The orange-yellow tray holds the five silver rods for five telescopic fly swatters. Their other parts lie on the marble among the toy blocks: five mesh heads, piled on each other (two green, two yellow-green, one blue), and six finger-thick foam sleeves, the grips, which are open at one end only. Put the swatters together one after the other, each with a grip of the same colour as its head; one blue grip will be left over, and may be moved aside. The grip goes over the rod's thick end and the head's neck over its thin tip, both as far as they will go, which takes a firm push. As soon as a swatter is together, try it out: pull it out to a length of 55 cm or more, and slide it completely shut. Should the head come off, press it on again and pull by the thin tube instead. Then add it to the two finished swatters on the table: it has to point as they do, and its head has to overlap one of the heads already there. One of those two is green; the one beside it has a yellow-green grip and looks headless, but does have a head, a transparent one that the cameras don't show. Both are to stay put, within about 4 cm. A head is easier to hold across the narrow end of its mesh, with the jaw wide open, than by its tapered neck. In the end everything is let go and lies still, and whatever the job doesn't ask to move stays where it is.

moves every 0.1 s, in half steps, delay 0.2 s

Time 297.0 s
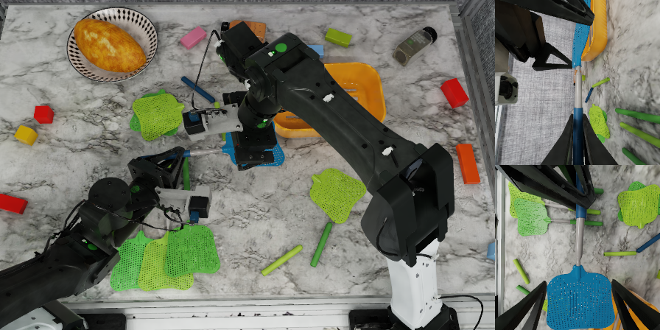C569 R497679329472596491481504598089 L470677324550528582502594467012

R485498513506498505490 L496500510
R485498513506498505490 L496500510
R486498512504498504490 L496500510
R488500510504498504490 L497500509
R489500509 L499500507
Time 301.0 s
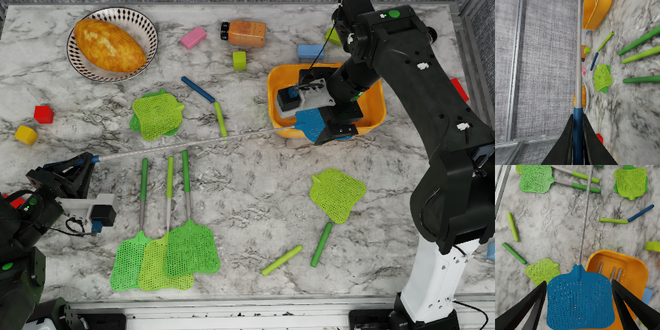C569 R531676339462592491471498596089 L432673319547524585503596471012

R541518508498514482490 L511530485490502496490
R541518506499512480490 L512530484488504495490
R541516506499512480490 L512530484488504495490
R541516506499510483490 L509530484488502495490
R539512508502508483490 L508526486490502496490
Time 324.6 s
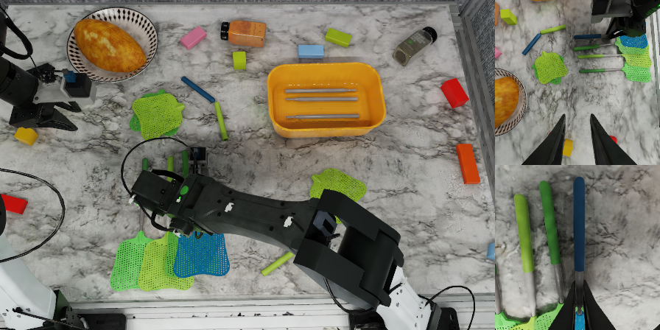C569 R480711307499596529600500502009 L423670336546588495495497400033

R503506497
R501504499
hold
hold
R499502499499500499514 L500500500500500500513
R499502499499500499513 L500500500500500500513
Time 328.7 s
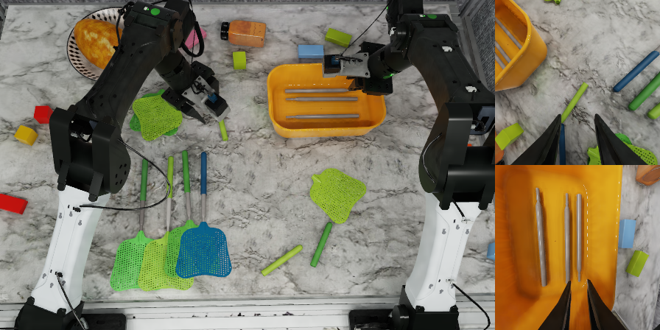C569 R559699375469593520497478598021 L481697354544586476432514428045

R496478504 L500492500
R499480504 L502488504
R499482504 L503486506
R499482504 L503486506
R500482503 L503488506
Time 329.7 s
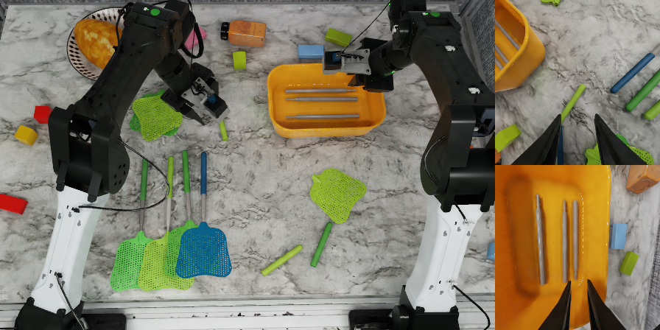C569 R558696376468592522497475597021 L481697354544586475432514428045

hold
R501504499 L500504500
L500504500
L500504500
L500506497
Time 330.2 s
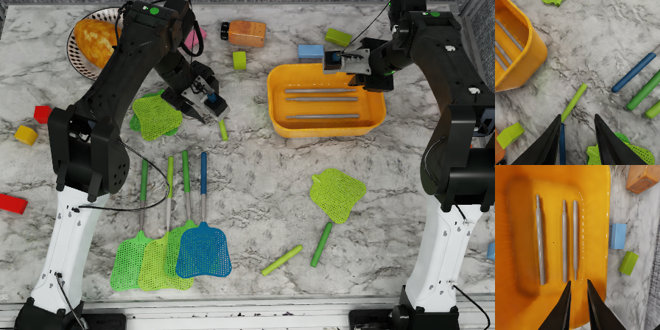C569 R558696376468592522497475597021 L482696354544587477432515428045

L498508496
L498508496
L498508496
R494514500 L505520491496502502500
R487522502 L514532488494502503500
R475544504497504500500 L525550485494502503500
R468568503494506500500 L535564483494504503500
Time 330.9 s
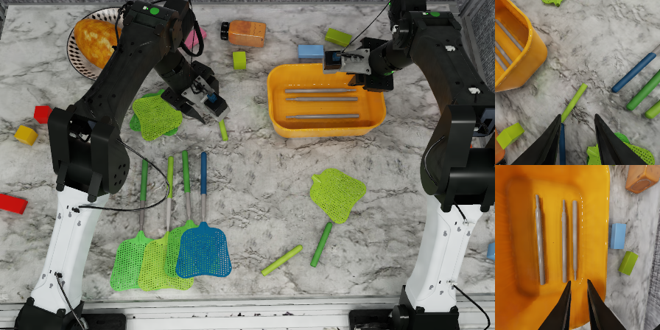C569 R558696377468592523498474597021 L482697353544586475432514428045

R462580500492504500500 L529566489
R467584500491504497500 L523556499
R480584501491504497500 L512550505
R491584497490504496500 L507542507
R497572497490502496500 L506530508
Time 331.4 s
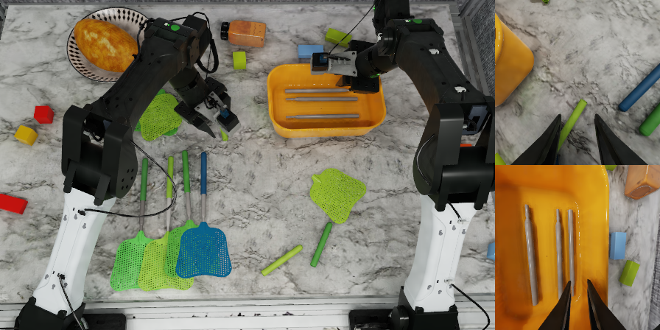C569 R552702378467591525500473596021 L487706350542586471429511430045

R500566494490502496500 L503524506
R498556490491500495500 L503520503
R498548490493500496500 L501518501
R498546487493500496500 L500518500
R499546486490500496500 L500518500
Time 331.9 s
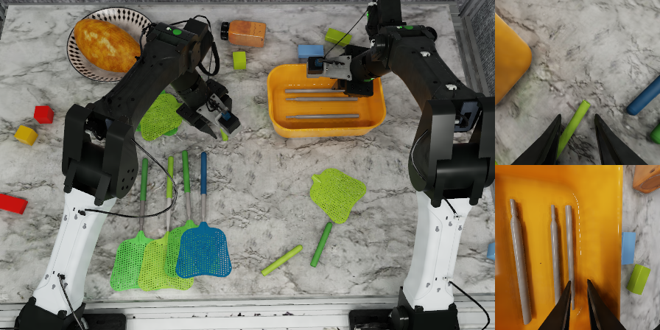C569 R551706380467591525500473596021 L487708351543586473430513430045

R499544486490500496500 L501518499
R499542486490500496500 L500516497
R501538487490500496500 L498516496
R500530489491500497500 L498514496
R501516493 L497512497
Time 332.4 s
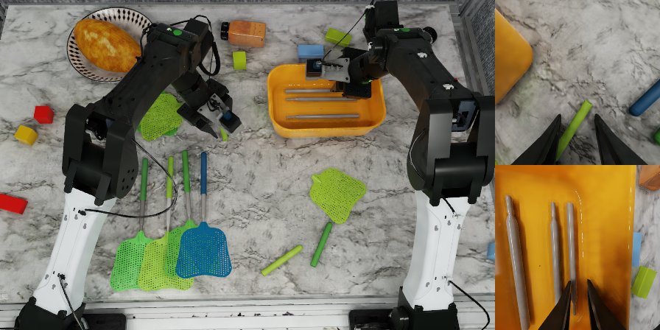C569 R551709379468592523500475597021 L488708351543586473430513429045

R501514493 L497512497
R501514493 L497512497
R503514494 L497512497
R501514493 L497510497
R501514493 L497510497
R501514493 L497510497
R503512494 L497510497
R503512494 L496510499
R503512494 L496510499
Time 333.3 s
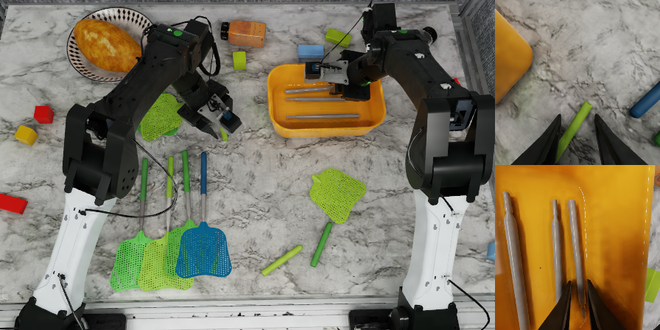C569 R551710379468592523500476597021 L488708351543586473431513429045

R503512494 L496510499
R503512494499500499479 L496510499499500504463
R503512494499500499479 L496510499499500504463
R501510496499500499492 L497508503500500503481
R501510496499500499492 L496506504500500506494
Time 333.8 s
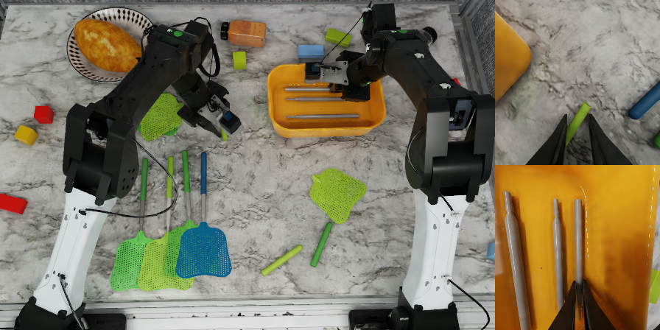C569 R551710378468592522500477597009 L488708350544585472431512429016

R501508496499500499492 L496508504502500504494
R501510496 L496508504503500506495
R501508496 L496510504503500506504
R501508496 L496510504503500506500
R501508496 L496510504503500506500
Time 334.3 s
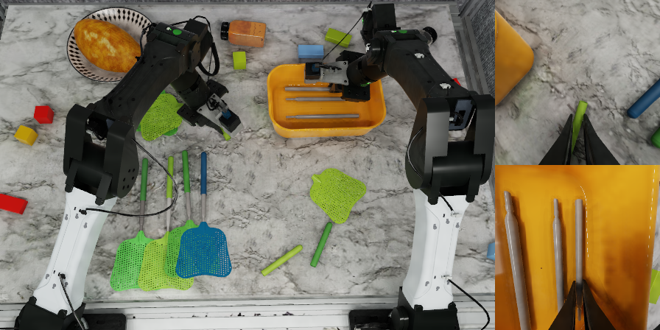C569 R551710378468592522500477597009 L488707350544585471431512429014

R501508496 L496510504503500506500
R501508496 L496510504503500506500
R501508496 L496510504503500506500
R501490496 L497492506507494501500
R501470496 L497474506511490500500
R501420496 L493436502524476489500
R501370496 L491398497533462482500
R485334484501498501492 L481376485551446471500
R468314473504496504492 L478360491569436463500
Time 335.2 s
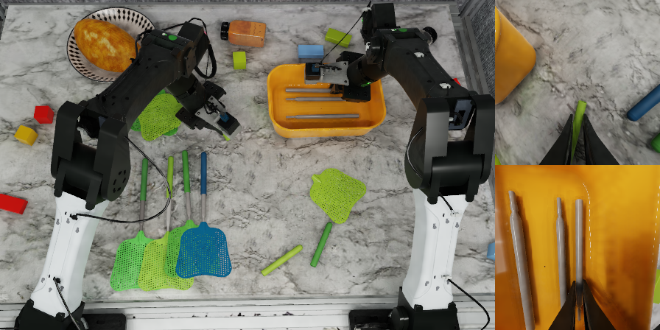C569 R552708377470594518500482598009 L486707346548585478437517424013

R438342423499490504492 L481350509596428458500
R412354391497486506492 L484340532616424457500
R395368370497484506492 L481344535623422461500
R390382365499484507492 L480342533626422467500
R393398371499486507492 L480334533624424473500
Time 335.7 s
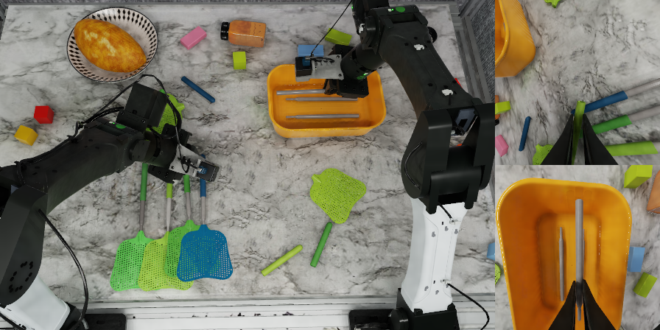C569 R540693362471595506492491599009 L475700326554580526470548418012

R399408376499488507492 L476324535622422477500
R404414403502492507492 L493328546605432478500
R411418426505496510492 L503340549588442475500
R433424460509502511492 L511358556566456473500
R455430480512506511492 L515380549547468473500
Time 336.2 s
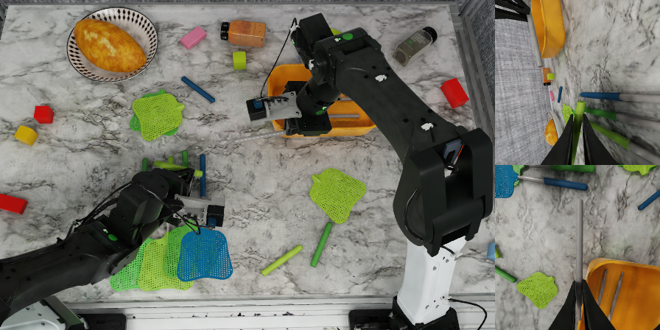C569 R518688338473596493479501598009 L474692320538552577488585449012

R477428495513508512492 L510398539534478475500
R490428505516506512492 L513400533529486475500
R493428507516504512492 L514400532527490474500
R493428507516502512492 L517402529524492474500
R493428507516502515492 L517404526524494474500
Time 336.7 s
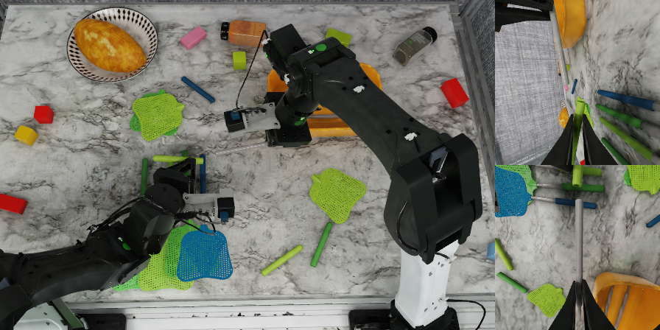C569 R513688334474596491481504598009 L474689323529543585492590457012

R495428509516502515492 L518406525522494474500
R493430507515502514492 L515416519520496475500
R492442506513500512492 L510438512516498482500
R493460505507500510492 L504470504508500491500
R494480503503500506492 L501494501
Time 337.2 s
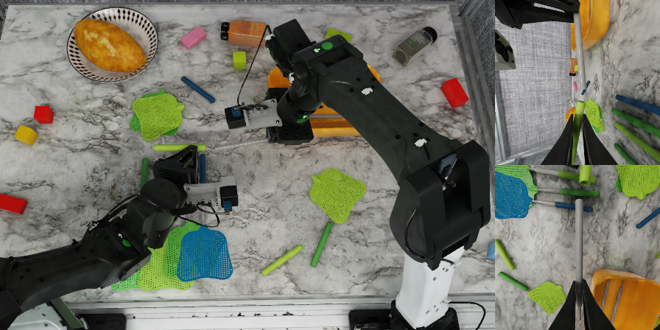C569 R513681335471596497481497598009 L476678326531532590503594466012

R497494503
hold
hold
hold
hold
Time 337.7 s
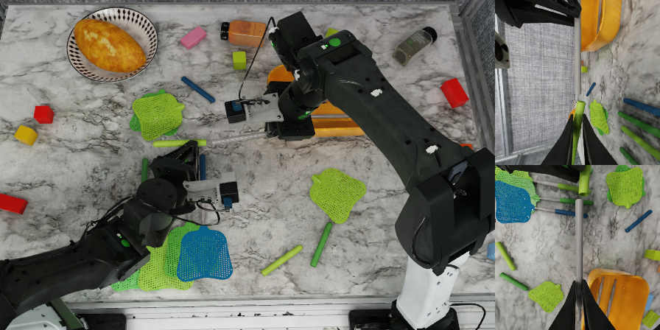C569 R512678335468595498482495598009 L476677327531530590505594467012

R500504500
R500504500
R500504500 L499504499
R500504500 L499504499
R500504500 L499504499
R500504500 L499504499
R500504500 L499504499
R500504500
R500504500
R500504500
L489500498
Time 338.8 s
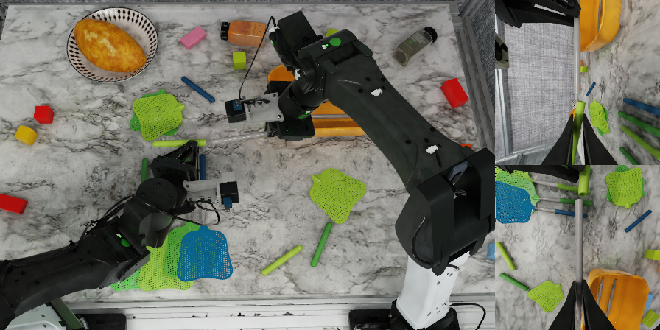C569 R512678335468595498482495598009 L476677326531531590504594467012

L477498495
L449504491490496499500
L420518486477492498500
L396542485449484493500
L389566482423480489500
L387590480400478481500
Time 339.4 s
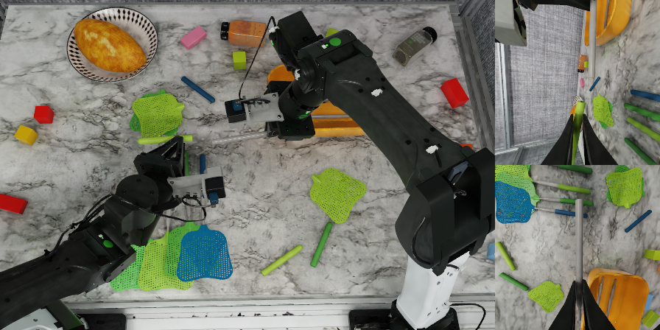C569 R512678335468595498482495598009 L466672327527532591511593464012

L393600474387476475500
L395608463378478466500
L402612453375478461500
L414612445379482456500
L428602439386484452500
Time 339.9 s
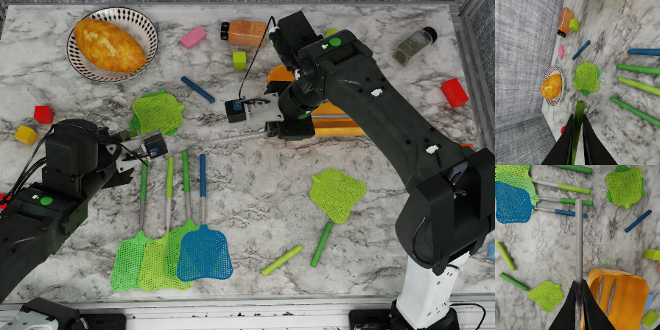C569 R512678335468595498482495598009 L438680332517573566536558427012

L458598439411492455500
L482592443432498462500
L509588449455504472500
L520582464472506480500
L519568477484506485500
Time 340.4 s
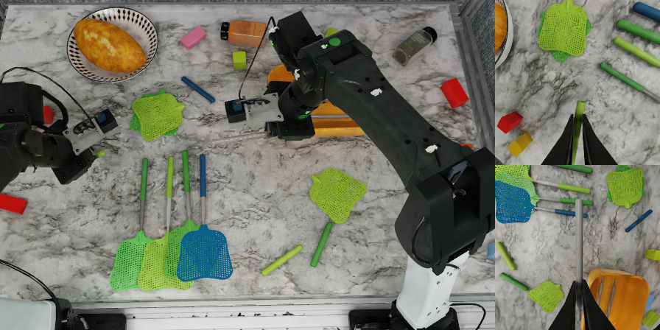C569 R512678335468595498482496598009 L424697327529592526554506416011

L515564478488506489500
L512552481491504492500
L509540481493504493500
L509530481493504493500
L509526481493504493500
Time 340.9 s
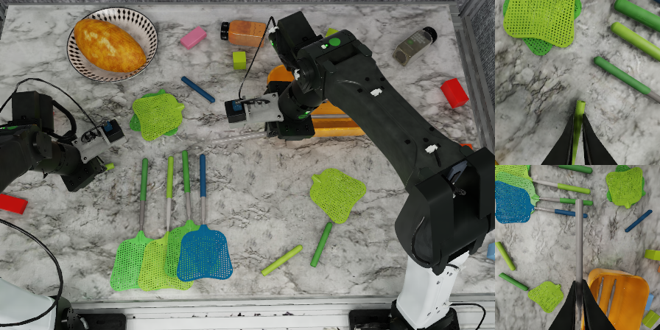C569 R512678335468595498482496598009 L426705327532592522554501416011

L510526477490504493500
L510526474488504492500
L509526473488504492500
L509526473488504492500
L509522476488502495500
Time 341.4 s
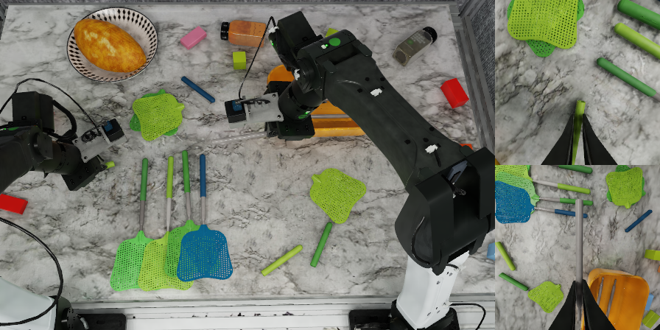C569 R512678335468595498482496598009 L426706327533592523553502415011

L506514484493502496500
L506512484493502499500
L505512486493500499500
L504510487
L502510489
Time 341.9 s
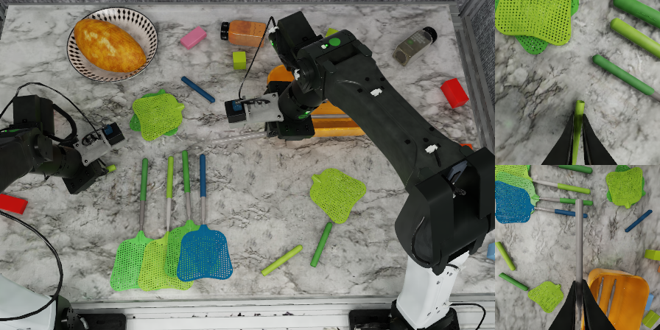C569 R512678335468595498482496598009 L426707326535591521553500415011

L501508490
L501508490
L503508491
L503508491
L501508490
L501508490
L503508491
L503508491
L501508490
L500504494496500499522
L497498500496500499522
L497498503501504493514
L498488511512510487500
L498496514515512484500
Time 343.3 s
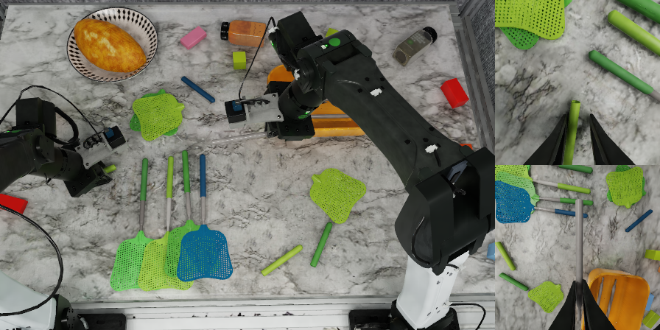C569 R512679335468595498482496598009 L427709324537591517552496415032

L498502514516512485500
L498504511514510491500
L499508510508506497500
L496508507504504501500
L495506506
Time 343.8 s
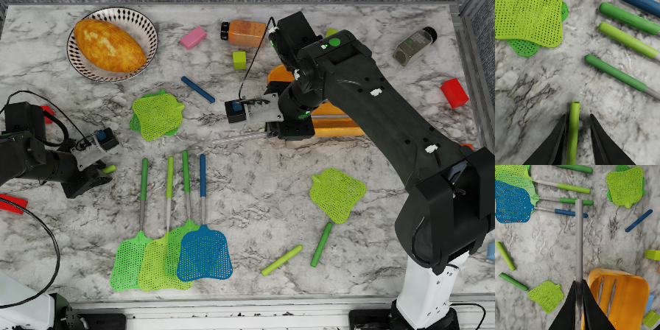C569 R512679335468595498482496598009 L427709325548585521547495412032

L490506505502500507500
L489506503502500507500
L489506503500500506500
L490506502499498507500
L492506500499498507500
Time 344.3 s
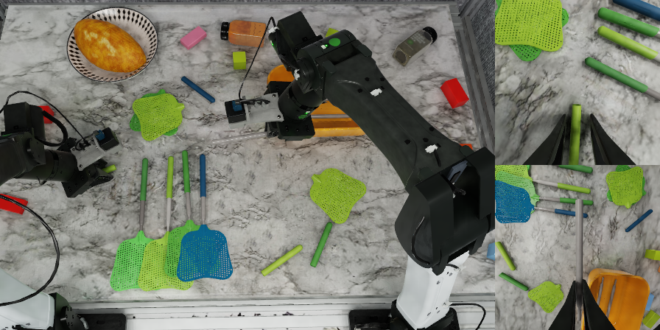C569 R512679335468595498482496598009 L427709326549585522546496411032

L493506502499498507500
L490506502499498507500
L492506500497498506500
L492506500
L493506499
L493504502
L493506502
L493506502
L493504502
L493506502499498504477
L493506502499498504477
L496504496497498503487
L497504492
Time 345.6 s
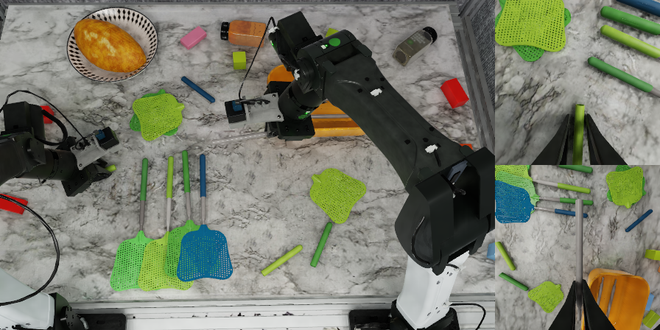C569 R512679335468595498482496598009 L426709327547585524546499411012

L498504490
L498504490
L500504492
L500504492
L498482493502500504500
L498462493507502507500
L510418493526506516500
L527376498545512522500
L574356514577520528500
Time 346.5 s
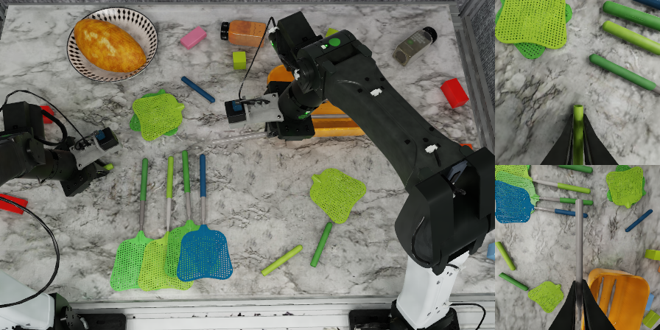C569 R512679335468595498482496598009 L425709324542588523546501411012

L609360527597524530500
L637386529610526531500
L645390544621522528500
L647380560630518522500
L648362569636516512500
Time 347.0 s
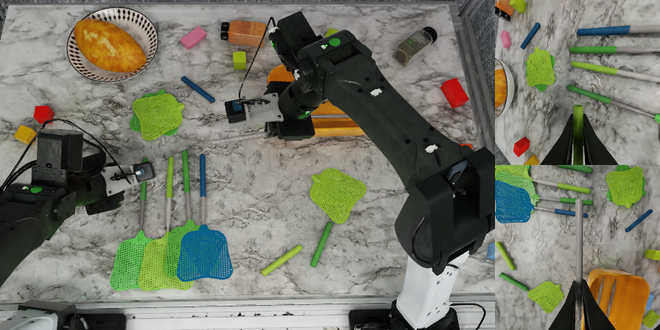C569 R512679335468595498482496598009 L447696317530580552517549414012

L637352576623510500500
L629352573607506490500
L600356566581500480500
L574366555560498474500
L553370546546498471500
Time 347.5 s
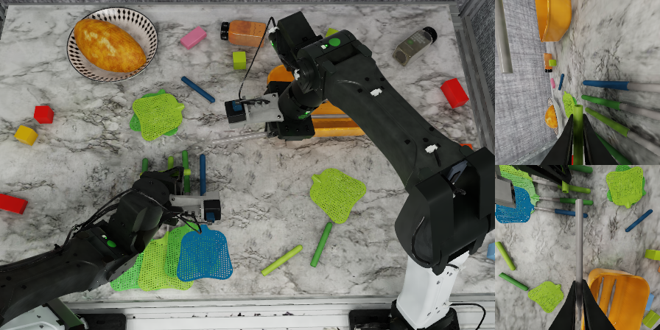C569 R512679335468595498482496598009 L471693321529552581492585448012

L542384537537502472500
L538404524529504475500
L535416519523506478500
L536420517520508478500
L536420517520508478500
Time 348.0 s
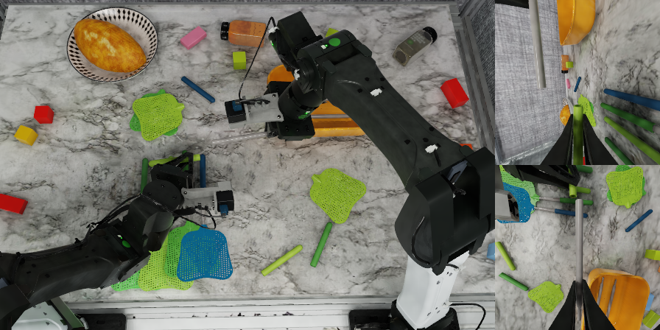C569 R512679335468595498482496598009 L473687325527541587496591458012

L533426514519508479500
L524442506516508482500
L516462504511506488500
L508482500505504494500
L503496500
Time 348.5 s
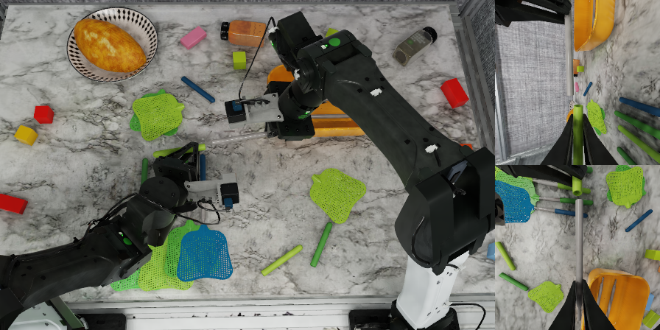C569 R512679335468595498482496598009 L477678327532531590503594466012

hold
hold
hold
hold
hold
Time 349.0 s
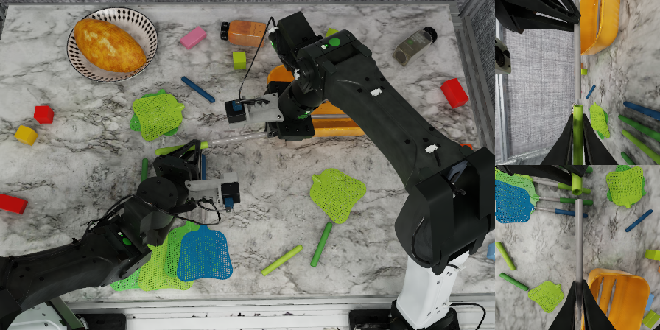C569 R512679335468595498482496598009 L478677327534530589504594467012

hold
hold
hold
hold
L500502500
L501502499
L504502498
L504502498
L504502498
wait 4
L500504500
L500504500
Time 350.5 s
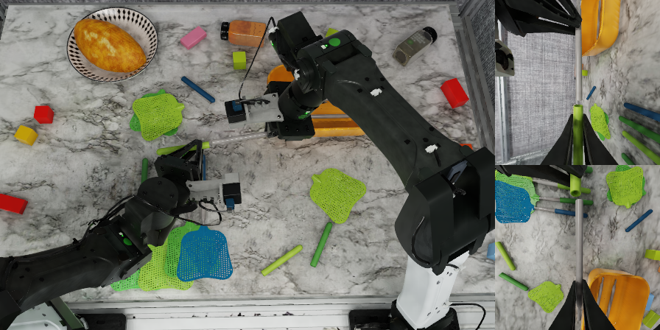C569 R512679335468595498482496598009 L478677327534530589504594467012

L500504500
L500504500
L500504500
L500504500
hold
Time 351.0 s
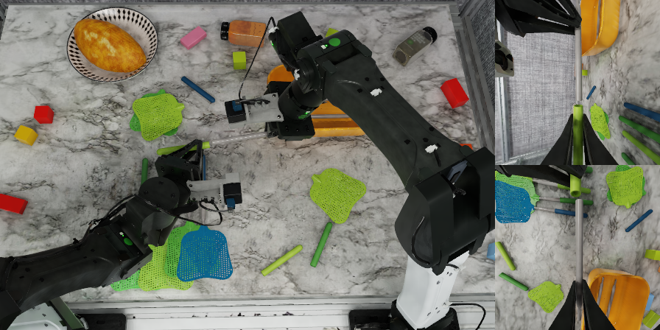C569 R512679335468595498482496598009 L478677327534530589503594467012

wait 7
R497500497
R493500496499502501492
R488500492499500501492
R487500491499498501492
R484500491
R480498492
R479498494
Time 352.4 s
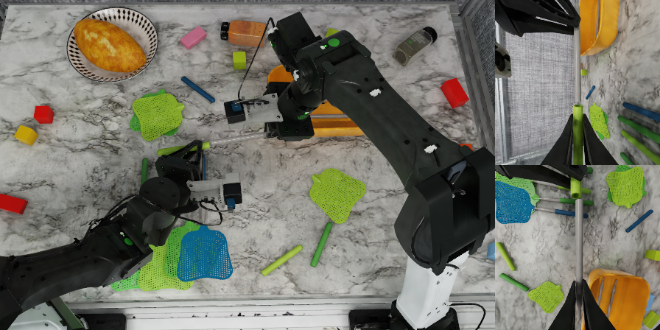C569 R511679334468595498481496598009 L478677327533530589503594467012

R477498495
R482498499
R483496501
R486494501 L500496500
R486494501 L501494501
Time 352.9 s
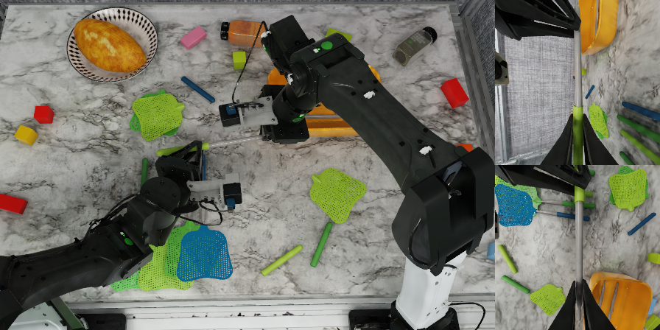C569 R510679334469595497481497598009 L478678327533531589503594466012

R486494501 L500494500
R486494501 L500494500
R489494500 L500494500
R494496500 L500494500
L500496500
hold
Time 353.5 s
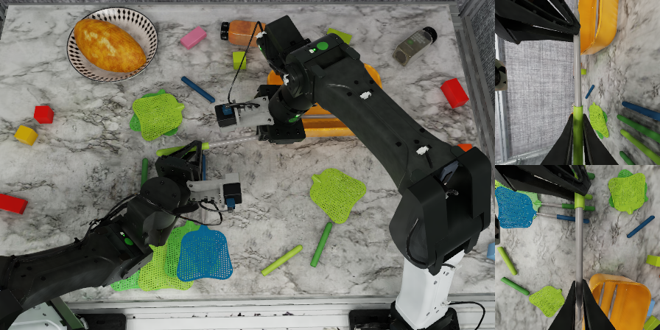C569 R508679333468595498481496598009 L478678327533531589503594466012

hold
R497500497499502504492 L503498500499502499500
R494500492497502506492 L504498498
R477498487497500509492 L513498495499506499500
R464496483496498510492 L517496494499510499500
R458498483497498509492 L517498494499508499500
R460498485497500506492 L513500495497506500500
R461498486 L508502497
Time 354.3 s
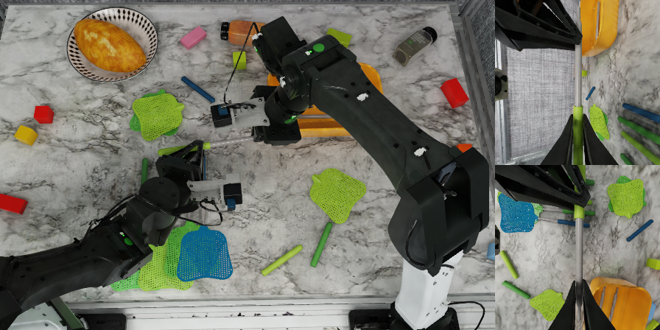C569 R505679332466594497481496598009 L479677326535530589504594466012

R460496487 L510500498
R459496489499498504492 L510500498
R454496488499496507492 L511498497
R460494487499494507492 L514496497499506499500
R466494487499494510492 L517494497500508497500
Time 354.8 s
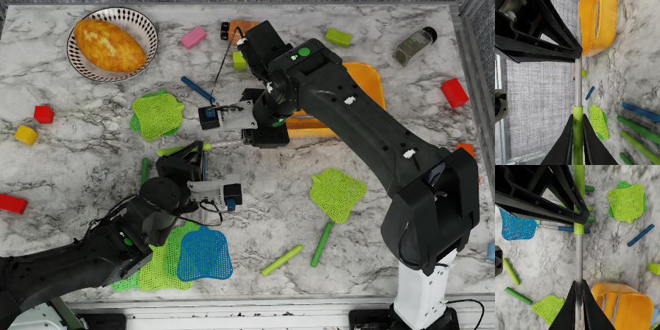C569 R501679331468595497483498599009 L479678326534531589503594466012

R467490488500494511492 L517490497501508496500
R467490488500494511492 L517490497501508496500
R467490488500494511492 L517490497501508496500
R467490488500492511492 L515490498503508497500
R467490488500492511492 L515490498503508497500
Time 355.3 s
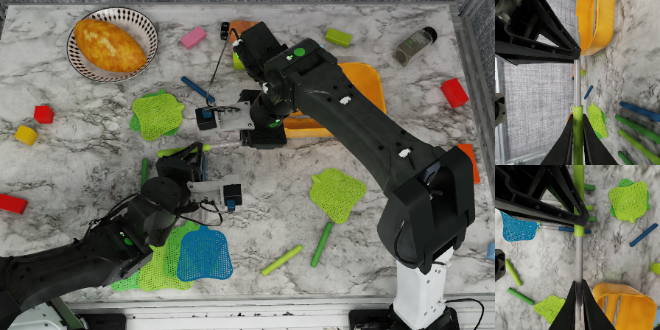C569 R501680331469595496484499599009 L479679326534533588502594465012

R468490490500492511492 L515490498503508497500
R468490490502492510492 L515490498503508497500
R468490490500492511492 L515490498503508497500
R468490490500492511492 L515490498503506497500
R468490490500492511492 L515490498503506497500
R468490490500492511492 L515490498503506497500
R468490490500492511492 L515490498503506497500
R468490490500492511492 L515490498503506497500
R470490491500492511492 L515490498503506497500
R468490490500492511492 L515490498503506497500
R471490490499492510492 L518492495501510496495
R474492487496490507492 L522494491498512496490
R458486478494488516492 L539490484498520493490
R441480467492484523492 L554486480497528492490
R426476456491480530492 L570482472498536490490
R412468448489478536492 L582478464498542487490
